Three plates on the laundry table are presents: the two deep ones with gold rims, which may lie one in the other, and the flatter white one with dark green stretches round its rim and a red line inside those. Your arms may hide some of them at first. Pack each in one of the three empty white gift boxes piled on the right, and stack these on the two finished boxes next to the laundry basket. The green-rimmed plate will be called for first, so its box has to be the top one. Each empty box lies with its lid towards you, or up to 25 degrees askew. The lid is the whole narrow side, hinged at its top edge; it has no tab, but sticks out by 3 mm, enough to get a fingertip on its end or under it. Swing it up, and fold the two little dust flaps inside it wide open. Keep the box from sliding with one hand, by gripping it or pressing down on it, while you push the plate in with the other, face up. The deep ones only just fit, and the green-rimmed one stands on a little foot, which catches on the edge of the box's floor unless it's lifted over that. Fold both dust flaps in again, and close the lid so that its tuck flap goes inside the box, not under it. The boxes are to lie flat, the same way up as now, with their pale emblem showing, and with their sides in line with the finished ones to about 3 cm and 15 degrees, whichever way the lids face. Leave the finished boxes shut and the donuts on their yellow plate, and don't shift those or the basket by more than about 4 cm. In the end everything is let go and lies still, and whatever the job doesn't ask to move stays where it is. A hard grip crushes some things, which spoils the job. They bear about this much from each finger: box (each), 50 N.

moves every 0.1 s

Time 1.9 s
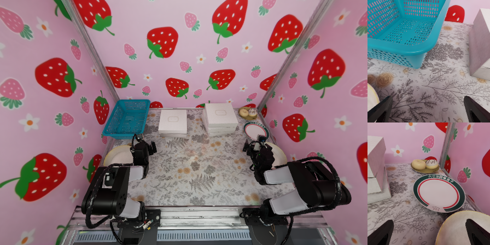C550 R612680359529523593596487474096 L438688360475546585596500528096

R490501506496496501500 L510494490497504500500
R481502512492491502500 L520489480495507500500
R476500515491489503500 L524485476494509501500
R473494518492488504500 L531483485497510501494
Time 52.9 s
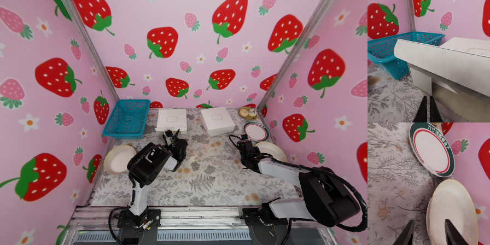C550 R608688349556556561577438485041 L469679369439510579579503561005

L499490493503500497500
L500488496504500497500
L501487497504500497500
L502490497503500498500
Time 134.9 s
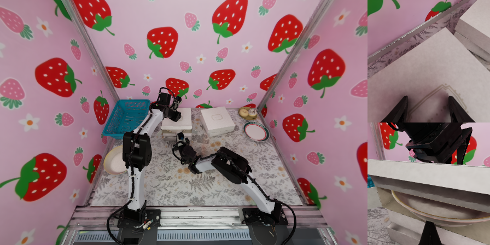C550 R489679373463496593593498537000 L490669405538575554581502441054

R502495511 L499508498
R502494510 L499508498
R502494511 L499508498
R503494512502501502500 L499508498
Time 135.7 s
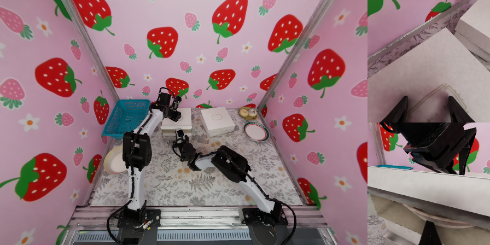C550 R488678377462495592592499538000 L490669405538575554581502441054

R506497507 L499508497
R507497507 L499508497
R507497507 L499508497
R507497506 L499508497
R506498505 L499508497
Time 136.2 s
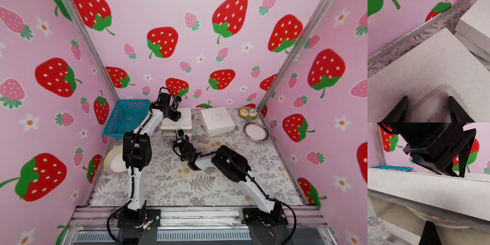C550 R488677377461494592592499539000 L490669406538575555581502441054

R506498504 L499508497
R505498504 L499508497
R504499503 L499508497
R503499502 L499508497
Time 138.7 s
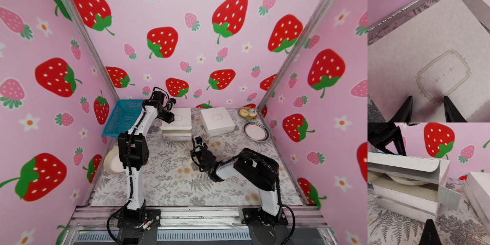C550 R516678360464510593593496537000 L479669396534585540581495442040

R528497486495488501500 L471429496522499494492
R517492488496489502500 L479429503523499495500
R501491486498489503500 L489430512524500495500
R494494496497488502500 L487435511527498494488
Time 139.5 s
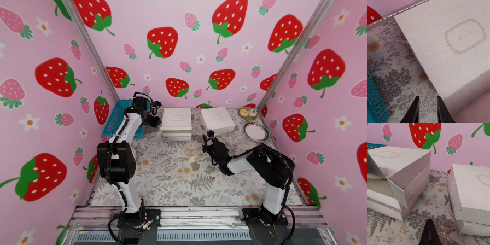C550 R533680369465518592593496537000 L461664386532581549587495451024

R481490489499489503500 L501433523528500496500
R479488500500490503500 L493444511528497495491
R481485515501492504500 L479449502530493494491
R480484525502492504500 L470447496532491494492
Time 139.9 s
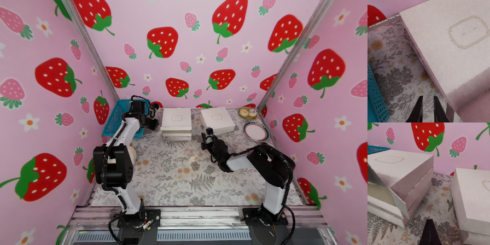C550 R531676374462516591592498539000 L457667383532578553589495454014

R484494516500493502500 L474447500536489494488
R485505501498492500500 L487452502538489494489
R483506490497491499500 L498461500538489494495
R482503488498491500500 L502465507533492495500
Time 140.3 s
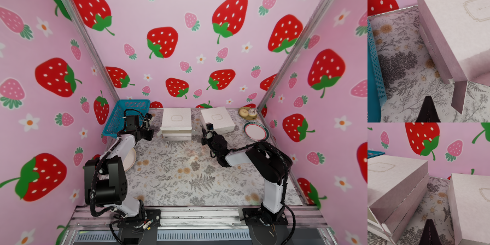C550 R532676379463516592593498537000 L452676373528572564593495465000

R482501488499491501500 L501462516530495497500
R482500488499492501500 L501457522529497499500
R485500490499493501500 L500452523527498500500
R489500492499495500500 L501455521524499500500
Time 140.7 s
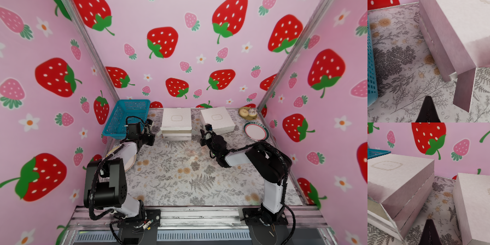C550 R528676377458516590591499542000 L453681371528568568594495467000

R495500495499497500500 L500455521523499500500
R500499498 L501459519522499500500
R501498499 L501462517521499500500
R502497500 L501461518520499500500
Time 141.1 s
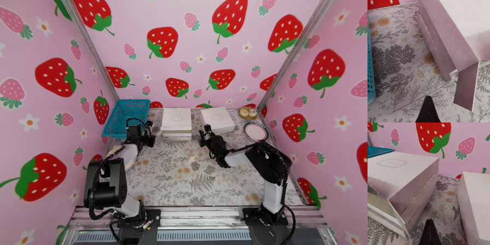C550 R527677377456517588590499544000 L453684370527567569594495467000

R502497500 L500460519520499500500
R502496500 L500460520520499500500
R502496500 L500462519519499500500
R501496500 L500463520519499500500
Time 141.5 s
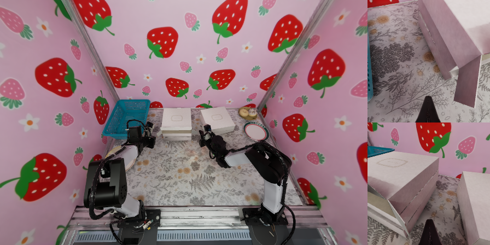C550 R527677377457518588590499544000 L453685369527567569594495467000

R501496500 L500461521519499500500
R501497500 L500459521519499500500
L500457521519499500500
L500457521519499500500
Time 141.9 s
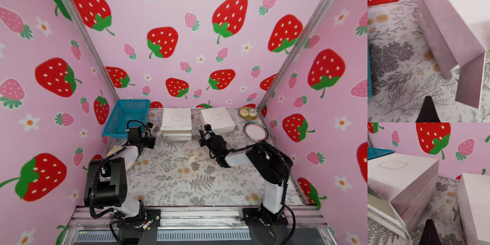C550 R527676377456517588590499544000 L453686369527567569594495467000

L500457521519499500500
L500457521519499500500
L500459520518499500500
L499462517517500500500
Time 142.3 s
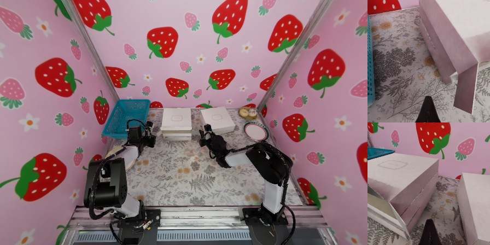C550 R527676376456517588590499544000 L453682371527563573595497468000

L499468514514500501500
L499478511510500501500
L500488507506500500500
L500494505503500500500
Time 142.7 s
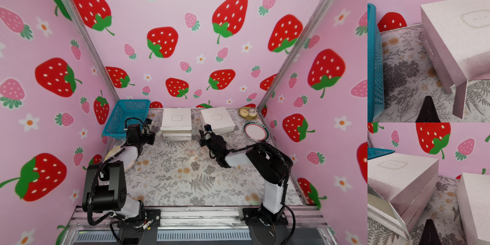C550 R527676376456517588590499544000 L453676374527556579595500468000

L500497503
hold
hold
hold
R493499497500501500500 L506497496500499501500
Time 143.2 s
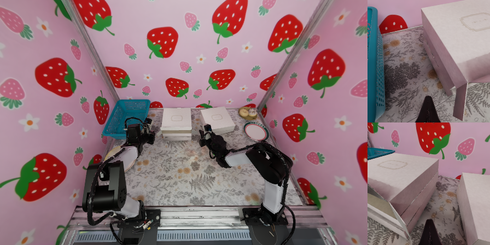C550 R527676376456517588590499544000 L453676375526555579595501468000

R487498495500502500500 L511494492500498501500
R483498489 L516494488
R482496486501503501500 L515498484
R484495485502504501500 L513506481498497500500
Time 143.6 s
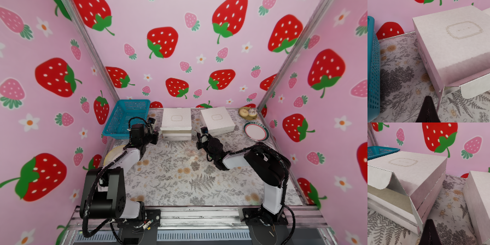C550 R521677372456518588589499545000 L459672372527553581594502467000

R485495485501504501500 L512512481497496500500
R484495487501503501500 L514510484498497500500
R483496489501503501500 L516505490499497500500
R482500496 L516505497
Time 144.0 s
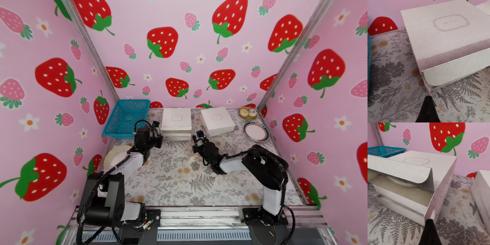C550 R515676366455518588589499546000 L466674368527554580594501467000

R480503503501502501500 L516508501
R481503512 L512511505
R484509516 L509513507498497500500
R488512516498502498500 L505514510496498500500
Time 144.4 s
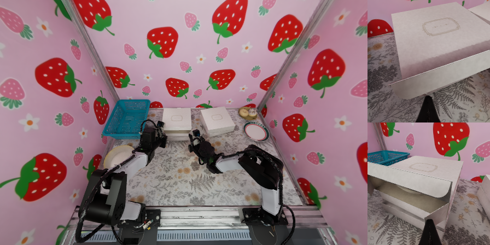C550 R509675367455515588589500546000 L472675369527554580594501467000

R489511517498502498500 L504509513497498500500
R492510518 L503502517
R494511518 L502500518
R497512517 L500502517
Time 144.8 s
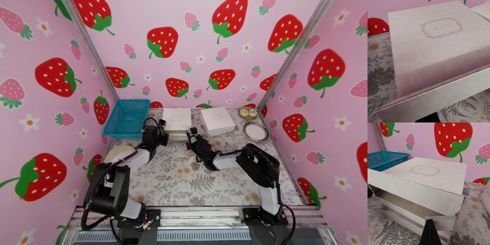C550 R507674371455515588589500546000 L473675373527554580595500467000

R499512518 L499503515
R499510515500501499500 L497505511
R499509512 L495506507498498501500
R502508497 L497503491497497502500
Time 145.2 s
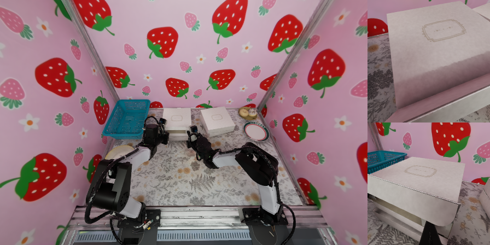C550 R507675373456516588590500545000 L473676375527555579595500468000

R506504485501501500500 L501499476496496502500
R509503475 L501497463495495503500
R511495470 L505487460495495502500
R508482469504502503500 L504483465494495502500
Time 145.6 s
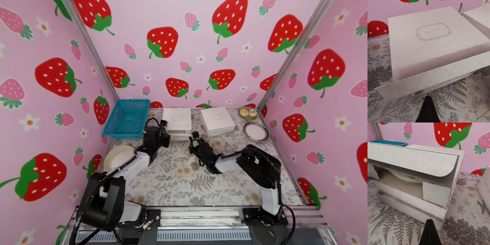C550 R511680365456521587589498546000 L476669366526554580595501469000

R509478472504503504500 L503484470493495502500
R510482472504503504500 L504482481493494502500
R511487473503503504500 L507474493494494502500
R512491472502503503500 L509466502496494502500
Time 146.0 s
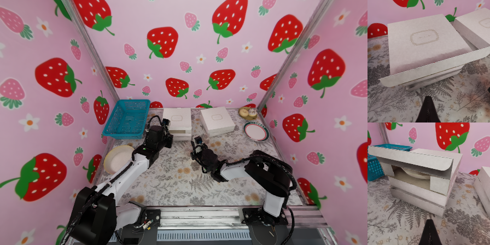C550 R513676354455519587589498546000 L481660361525555580596500470000

R509491482502503503500 L503477502496495502500
R505490493503503503500 L503490511495495502500
R502491501503503503500 L504500520493495502500
R502494503502503502500 L509499528494495502500
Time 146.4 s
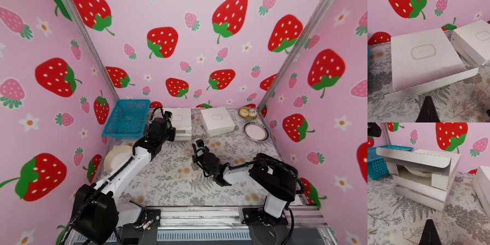C550 R514675351455518587589498546000 L484652366523555580596499473000

R502496502502502502500 L507500523496496502500
R502496502502502502500 L502505519496496502500
R501496502502502502500 L498511517496497502500
R501497502 L497514519496497503500
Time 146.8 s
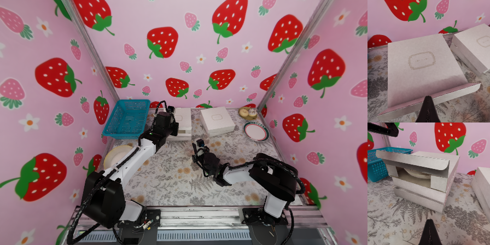C550 R515674351456517588589499545000 L487652373522557580597499474000

L497514517497497502500
L496510515498497502500
L495505515499497501500
R499503500 L495502516500497501500
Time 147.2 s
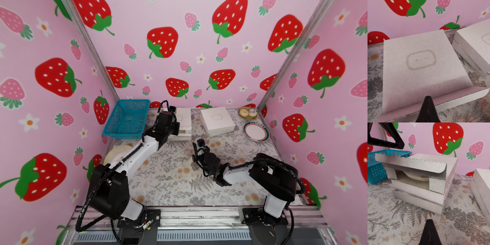C550 R515673351456515589590500544000 L488655376521559578597499475000

R499503500 L495502516500497501500
R499503500 L495504515
R499503500 L495505514
R499503500 L495503511
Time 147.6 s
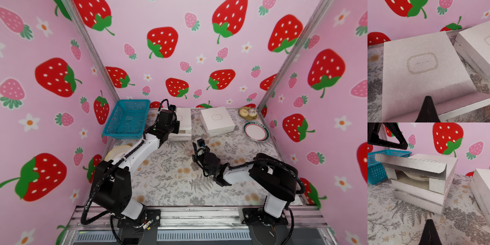C550 R515673351456515589590500544000 L488656378520559578597499476000

R499503500 L495502509
R499503500 L496501507
R499502500 L496500507
L496501507
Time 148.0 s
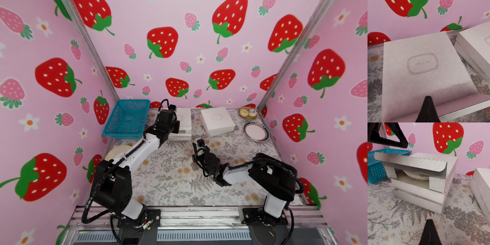C550 R515674351457516589590499544000 L488656379520559578597499476000

L495501507
L496502506
L496502503
L498501502
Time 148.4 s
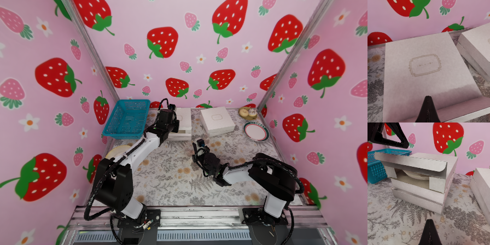C550 R515674351456516589590499544000 L487656380519559578597500477000

hold
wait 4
R496506504498494499500 L499507495492500502500
R493511507497487499500 L498514490484500504500
R494516512497485498500 L496519487479500505500
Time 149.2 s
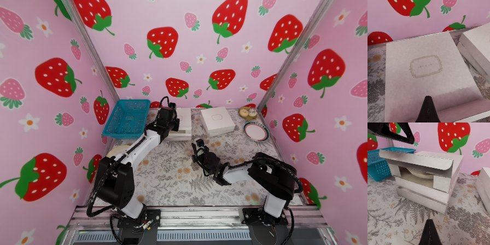C550 R514675352451518585587500550000 L487655381517563576597500477000

R499519517497486497500 L494526482475500506500
R499517517497486497500 L497526476482499504500
R498514516498485498500 L500522472491499501500
R498514516498485498500 L502517472503500497500
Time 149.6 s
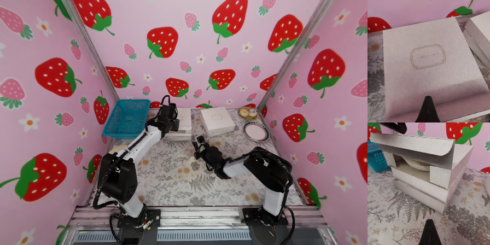C550 R516682358443523579581499559000 L485660379514572568598501479000

R499516516497485498500 L502511475513500495500
R499518515497486497500 L503505478519500494500
R499517515497486497500 L503501483522500493500
R500518515497486497500 L503503486515500495500
